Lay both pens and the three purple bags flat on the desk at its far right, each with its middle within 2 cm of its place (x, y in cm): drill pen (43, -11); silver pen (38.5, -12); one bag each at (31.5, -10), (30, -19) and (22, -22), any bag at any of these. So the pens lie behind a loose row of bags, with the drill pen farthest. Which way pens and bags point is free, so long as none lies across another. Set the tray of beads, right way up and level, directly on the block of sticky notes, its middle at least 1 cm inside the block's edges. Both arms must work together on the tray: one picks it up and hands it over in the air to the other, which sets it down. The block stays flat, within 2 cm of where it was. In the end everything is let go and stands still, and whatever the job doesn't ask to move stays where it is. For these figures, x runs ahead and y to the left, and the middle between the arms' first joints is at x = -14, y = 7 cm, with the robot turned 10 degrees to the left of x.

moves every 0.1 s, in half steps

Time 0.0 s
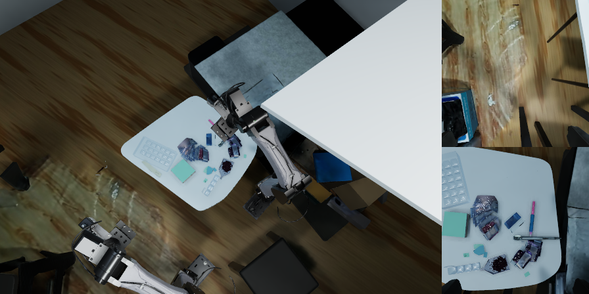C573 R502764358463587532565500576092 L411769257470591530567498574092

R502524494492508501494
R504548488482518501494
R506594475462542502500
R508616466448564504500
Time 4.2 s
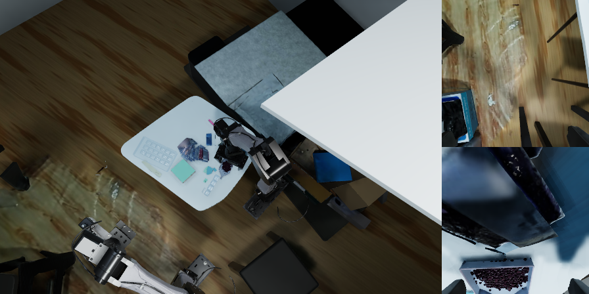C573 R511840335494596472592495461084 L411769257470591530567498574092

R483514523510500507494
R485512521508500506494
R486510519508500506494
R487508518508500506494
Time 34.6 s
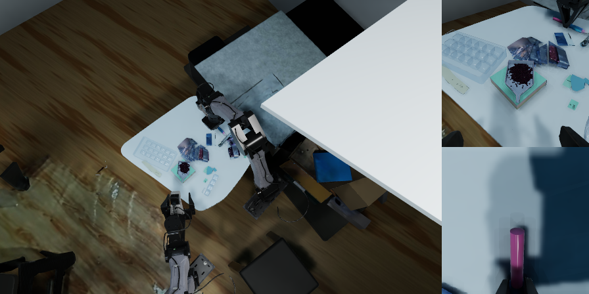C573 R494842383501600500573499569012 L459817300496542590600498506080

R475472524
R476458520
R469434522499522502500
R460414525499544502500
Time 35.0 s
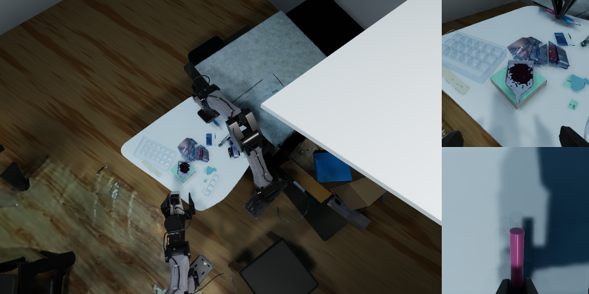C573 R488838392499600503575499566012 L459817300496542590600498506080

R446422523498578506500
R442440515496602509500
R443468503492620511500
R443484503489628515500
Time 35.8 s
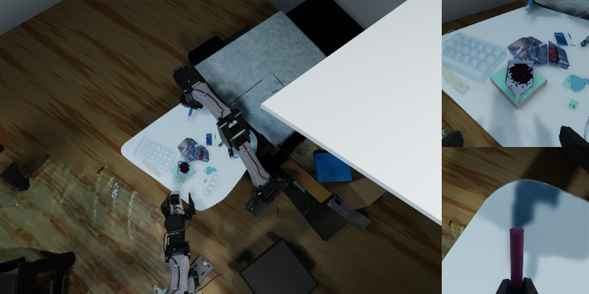C573 R468831402490599511597513479012 L459817300496542590600498506080

R466508505491592516500
R474518501492582514500
R484524501496562512500
R486528502500546510500
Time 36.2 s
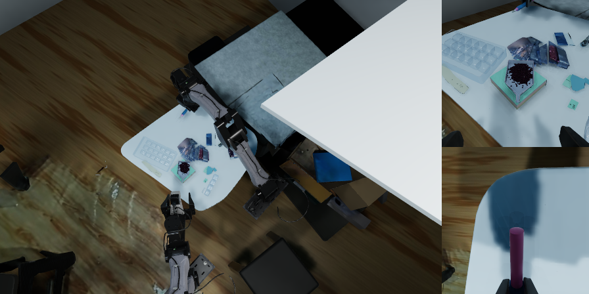C573 R465836402488599510579516441012 L459817300496542590600498506080

R491526499500530507500
R490512503502520507500
R489500505505512506500
R493496500505508504500
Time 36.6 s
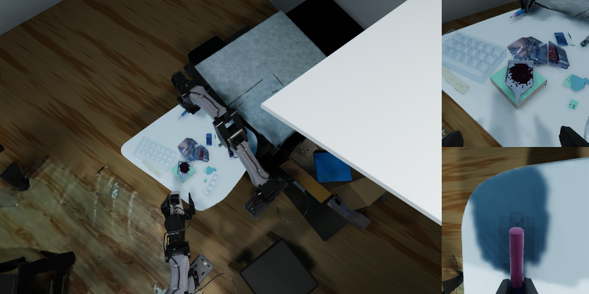C573 R464840402487599511573517434012 L459817300496542590600498506080

R496492499503506502500
R497488498
R497486498
R497486498
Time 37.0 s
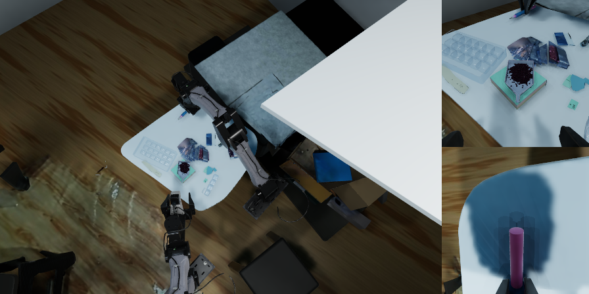C573 R464841403487598511573518434012 L459817300496542590600498506080

R497484498
R496482499
R497482500
R500482503
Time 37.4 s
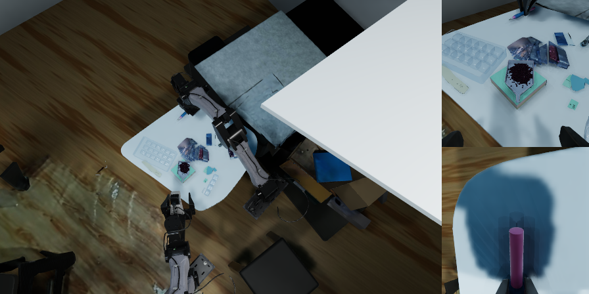C573 R464842402487599511572517433012 L459817300496542590600498506080

R502480504
R502480504
R501482506
R499484504
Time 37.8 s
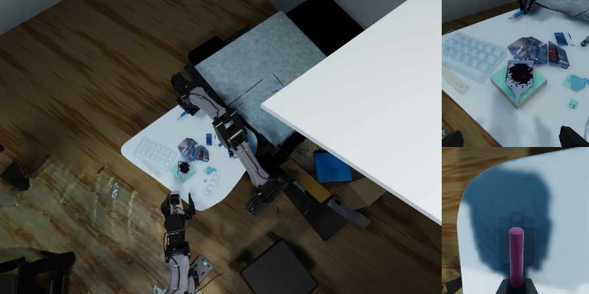C573 R464841402486598512572518433012 L459817300496542590600498506080

R500490503
R502496504
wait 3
R500504503
R499508502
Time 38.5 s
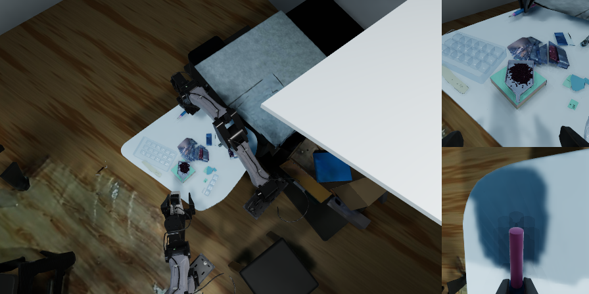C573 R464840402486598513572519433012 L459817300496542590600498506080

R499508502500500500518
R500508500500500500518
R500508500498500499511
R500508500
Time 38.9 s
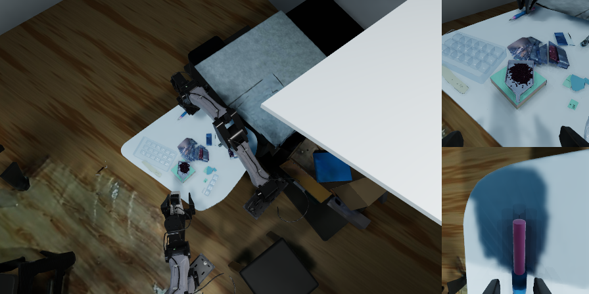C573 R464840402486598513572519433029 L459817300496542590600498506080

R500508500
R499508502
R499486502
R499466502
R522434487498498496500
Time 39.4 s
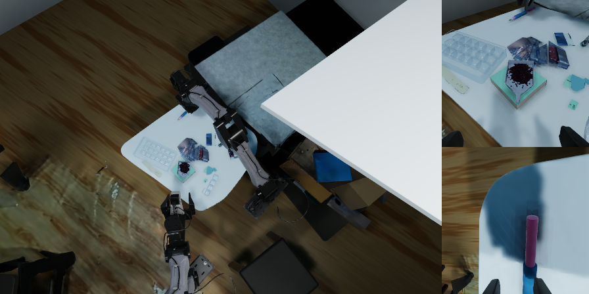C573 R462836404484598515571522433029 L459817300496542590600498506080

R549414464491498491500
R594428430486498485514
R623444409485496484514
R649476398481496481507
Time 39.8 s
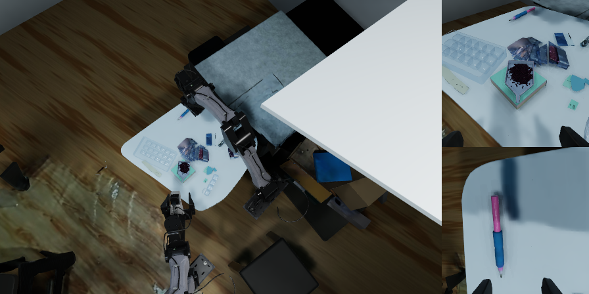C573 R470826396487598512572518433042 L459817300496542590600498506080

R650496409483496483500
R640508417485494484500
R628510423488492486500
R610508431493490490500
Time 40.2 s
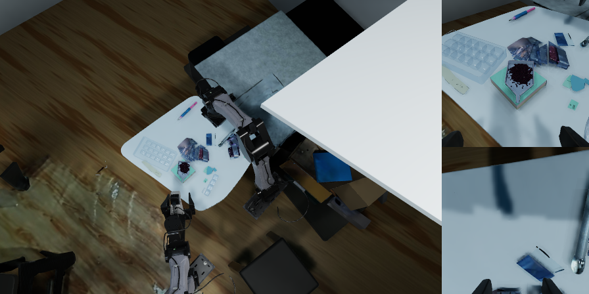C573 R496824379497600502573504432042 L459817300496542590600498506080

R599508439494490491500
R580516452495492494500
R567526460495492494500
R547530473496494495500
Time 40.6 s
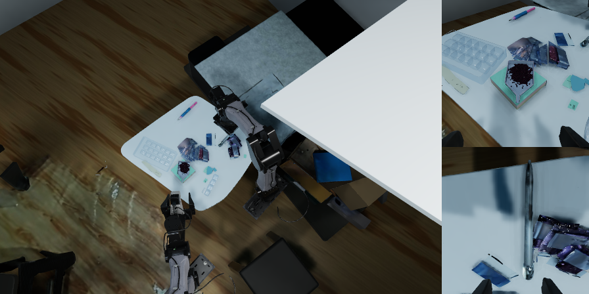C573 R509826371500600500574500433042 L459817300496542590600498506080

R534530480497494498500
R519520491
R514512495
R508508496
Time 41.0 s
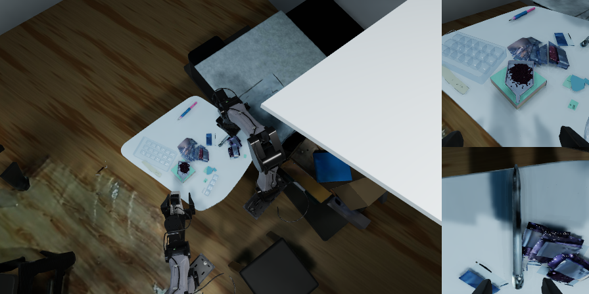C573 R511828370500600500575500434042 L459817300496542590600498506080

R510506493
R511508491
R511508491
R509506491
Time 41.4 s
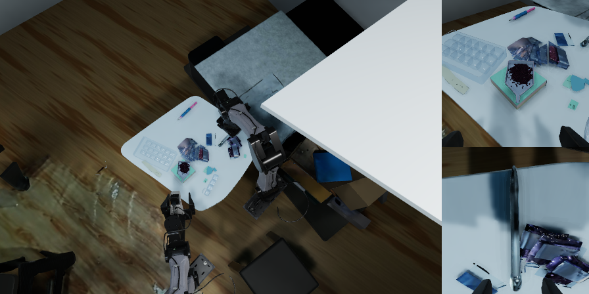C573 R512828370500600499575499434042 L459817300496542590600498506080

R504502495
R502500497
hold
hold
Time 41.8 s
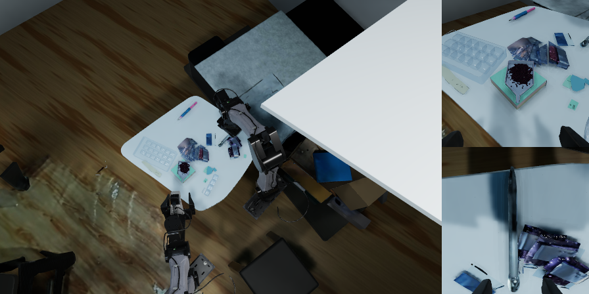C573 R512829370501600499576499435042 L459817300496542590600498506080

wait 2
R505504506
R513506517
R522516531
R527524544
R518540543
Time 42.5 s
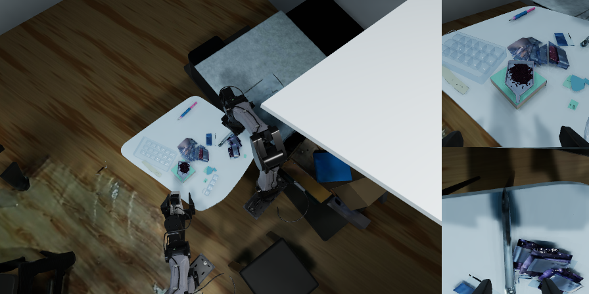C573 R516829372500600499575499434042 L459817300496542590600498506080

R506554536
R494556528
R490556520
R495556511
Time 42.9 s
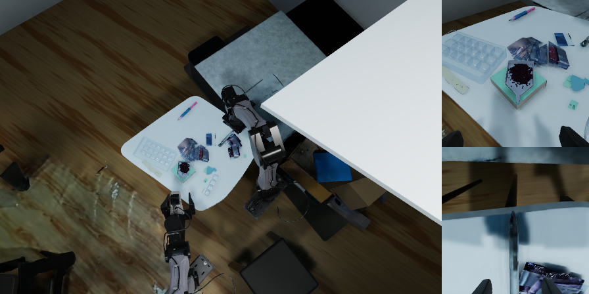C573 R517835376500600500575500434042 L459817300496542590600498506080

R496554505
R496546502497500498495
R494540501497500498495
R491536499497500498492
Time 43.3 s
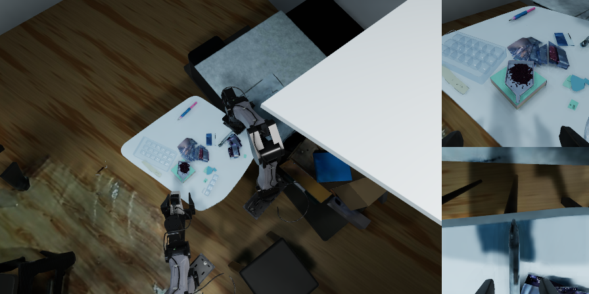C573 R517838376500600501576501435037 L459817300496542590600498506080

R489534495497500498492
R492532494495500496492
R494528495495500496492
R495526496495502496492
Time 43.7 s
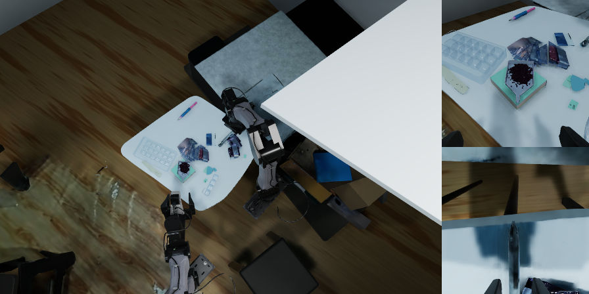C573 R517839376500600501576501435025 L459817300496542590600498506080

R495526496495502496492
R494526495494500498492
R494526495494502498492
R495522496495502496493
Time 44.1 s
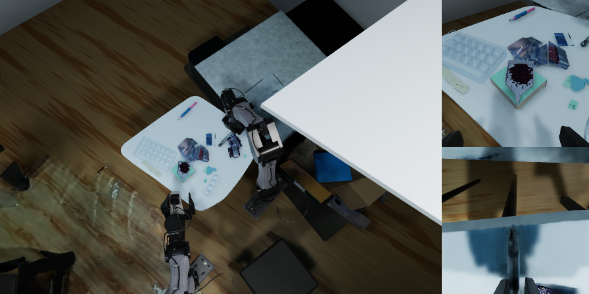C573 R517841376500600499576499435013 L459817300496542590600498506080

R497512498498502499494
R497504500500502500495
R499500502500500500495
R499500502500500500495
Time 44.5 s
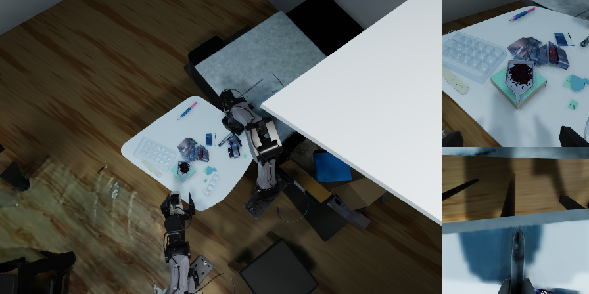C573 R517842375501600499575498434009 L459817300496542590600498506080

R499500502500500500495
R499486502500500500506
R499472502
R494442505
